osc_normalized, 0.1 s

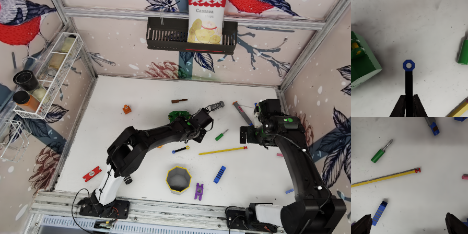R 285 -288 194, 26 0 -96, 0 -100 0, 89. L 363 -62 72, 44 -20 -87, -44 -90 -2, 8. Camera -92 14 935, 53 3 -85, 8 -100 1

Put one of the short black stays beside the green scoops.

[0.000, 0.000, 0.000, 0.000, 0.000, 0.000, -1.00, 0.017, -0.004, -0.059, 0.002, 0.004, 0.004, 1.00]
